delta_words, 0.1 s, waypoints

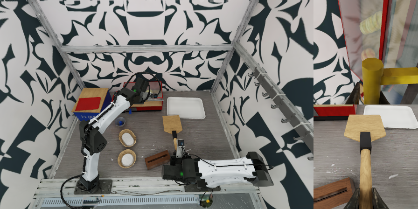R 116 748 265, -4 61 79, 100 2 4, 19. L -114 642 604, -5 67 74, 0 74 -67, 21. Camera 884, 0 78 63, 100 0 0

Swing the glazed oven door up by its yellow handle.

R right 3 up 10 away 7 tipaway 4 cw 1 close 19 L up 27 away 21 tipaway 4 cw 1 tipright 2 close 1
